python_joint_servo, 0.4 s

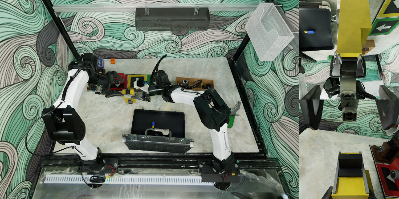R joints 37 122 79 19 -52 -28, 351 135 149, -4 97 -25, 99 7 13, 34. L joints 1 96 90 -73 45 -95, 338 189 222, 14 -71 -69, 99 6 13, 73. Camera -136 26 888, 52 2 -85, 1 -100 -2
right.servo_j([0.654, 2.126, 1.383, 0.335, -0.913, -0.481])
right.gripper.move(0.034)
left.servo_j([0.009, 1.669, 1.565, -1.266, 0.780, -1.659])
left.gripper.move(0.073)

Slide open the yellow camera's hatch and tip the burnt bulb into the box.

right.servo_j([0.655, 2.129, 1.384, 0.341, -0.920, -0.465])
right.gripper.move(0.018)
left.servo_j([0.006, 1.669, 1.571, -1.265, 0.774, -1.663])
left.gripper.move(0.074)
